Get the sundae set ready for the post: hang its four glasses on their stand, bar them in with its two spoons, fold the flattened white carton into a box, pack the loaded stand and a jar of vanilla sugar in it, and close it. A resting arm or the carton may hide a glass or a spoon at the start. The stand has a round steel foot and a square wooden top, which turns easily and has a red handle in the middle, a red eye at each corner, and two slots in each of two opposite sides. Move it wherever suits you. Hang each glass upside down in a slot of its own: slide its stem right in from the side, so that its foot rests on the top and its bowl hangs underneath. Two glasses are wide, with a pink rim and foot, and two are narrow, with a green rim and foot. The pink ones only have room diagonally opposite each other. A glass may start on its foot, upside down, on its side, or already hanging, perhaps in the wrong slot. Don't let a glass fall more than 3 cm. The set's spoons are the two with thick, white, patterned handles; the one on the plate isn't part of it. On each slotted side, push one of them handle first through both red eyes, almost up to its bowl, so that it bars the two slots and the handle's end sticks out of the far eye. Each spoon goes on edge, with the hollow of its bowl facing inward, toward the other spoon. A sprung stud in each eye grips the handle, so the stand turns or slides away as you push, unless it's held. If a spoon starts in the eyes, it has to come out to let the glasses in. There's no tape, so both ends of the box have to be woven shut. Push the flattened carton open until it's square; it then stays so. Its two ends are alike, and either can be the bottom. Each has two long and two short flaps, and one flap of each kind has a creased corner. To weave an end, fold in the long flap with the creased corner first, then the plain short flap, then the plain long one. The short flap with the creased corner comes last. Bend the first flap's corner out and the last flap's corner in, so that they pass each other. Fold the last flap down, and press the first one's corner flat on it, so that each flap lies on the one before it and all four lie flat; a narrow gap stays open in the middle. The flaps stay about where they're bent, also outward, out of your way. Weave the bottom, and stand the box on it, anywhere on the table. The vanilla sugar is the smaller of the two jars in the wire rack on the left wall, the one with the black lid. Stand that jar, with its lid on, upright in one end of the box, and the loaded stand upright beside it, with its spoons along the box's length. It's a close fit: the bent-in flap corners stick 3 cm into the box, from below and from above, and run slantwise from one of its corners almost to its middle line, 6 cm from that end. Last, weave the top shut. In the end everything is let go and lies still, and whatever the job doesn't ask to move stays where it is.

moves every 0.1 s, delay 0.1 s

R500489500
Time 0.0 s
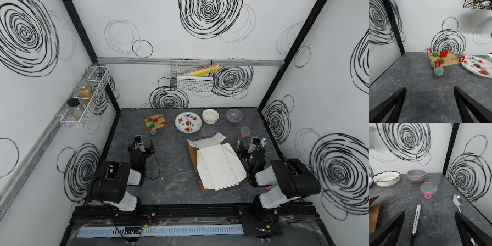C550 R603695376521520596598494479092 L443692376489518598599497512091

R500479500
R497468500500500500500
R493465502498500501500
R481476499489500502491
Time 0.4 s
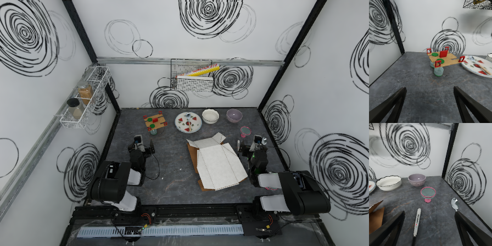C550 R603684376521515596598495479092 L443692376489518598599497512091

R470488495482501504491
R456495489473501506485
R451500484466504507489
R447505479457505508487
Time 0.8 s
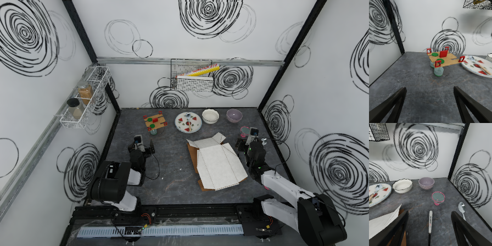C550 R586674376513530595599499487074 L443692376489518598599497512091

R448510473451507508492
R450520468446507507491
R450525462443507507495
R448524458442506507492
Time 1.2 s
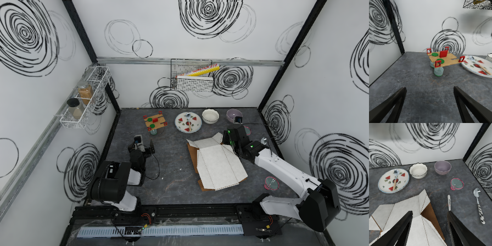C550 R563671374506568573599503489062 L443692376489518598599497512091

R447521455442505508494
R445521453446504508493
R443520451450503508500
R447522452458502506500
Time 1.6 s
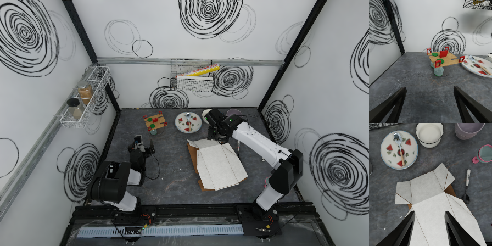C550 R541675368498595532599507485054 L443692376489518598599497512091

R450520457465502505500
R463516464474502502500
R472511471480503501500
R487505479487503500500
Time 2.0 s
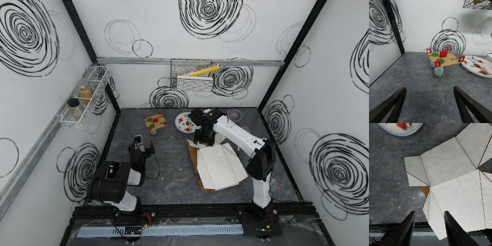C550 R525681360492599506598509484053 L443692376489518598599497512091

R496502485491503499500
R502500489494502498500
R502500492496501498500
R502500494497501497500
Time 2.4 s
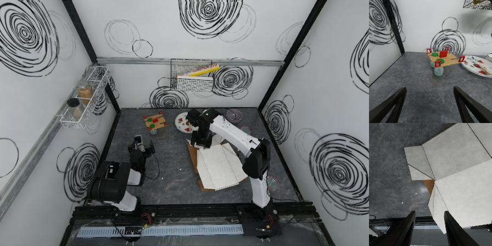C550 R524681358491600501598509482053 L443692376489518598599497512091

R502500494497501497500
R502501495498501498500
R502502496
R501502497
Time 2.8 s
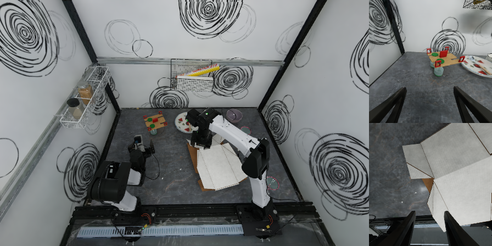C550 R524681357492600500598508481053 L443692376489518598599497512091

R501501498
R501501498
hold
hold
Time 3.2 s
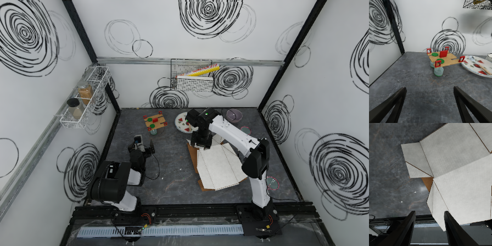C550 R524681356492600499598507481053 L443692376489518598599497512091

hold
hold
hold
hold
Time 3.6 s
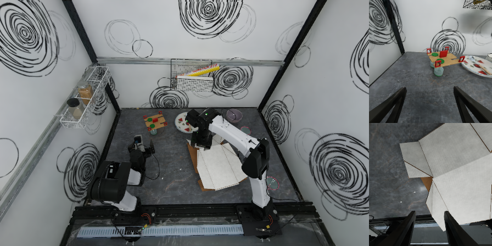C550 R524682356493600499598506481053 L443692376489518598599497512091

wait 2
R499505501499500498492
R498512500498500497492
R498518500498500496493
R499523500497501496500
R500524501498501496500
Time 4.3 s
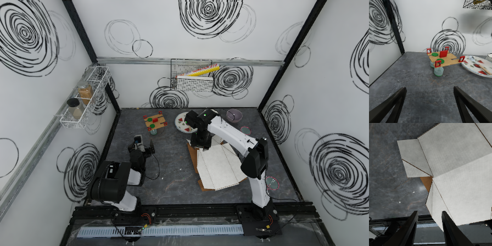C550 R524685355496600496598504481044 L443692376489518598599497512091

R500523503
R499521504
R498520504
R498514505
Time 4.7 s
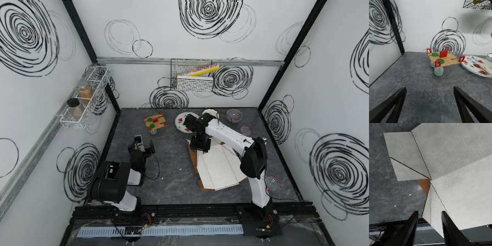C550 R524691355497600494598501480044 L443692376489518598599497512091

R498508505
R498503505502500500491
R500503504502500500491
R500502503501500499482
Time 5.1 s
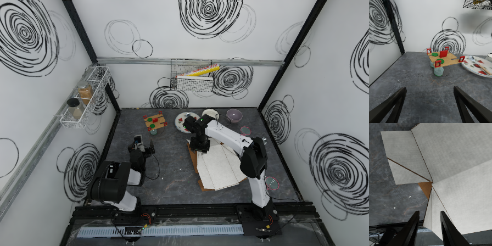C550 R524693355497600495598502480035 L443692376489518598599497512091

R501502503501500499482
R501500503501500499482
R500500503501500500486
R501500502501500499489
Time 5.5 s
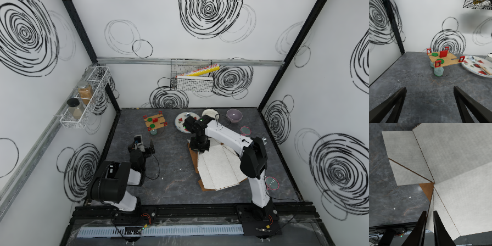C550 R524693355497600496598502480008 L443692376489518598599497512091

R500500501500500500492
hold
hold
hold
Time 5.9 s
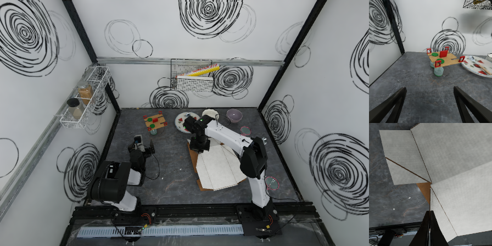C550 R524693356497600496598502480003 L443692376489518598599497512091

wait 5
R497500495500494500498
R495499490500488500498
R492499481500479500498
R489498473500472500498
R490498469500467500498
R492496469500465501498
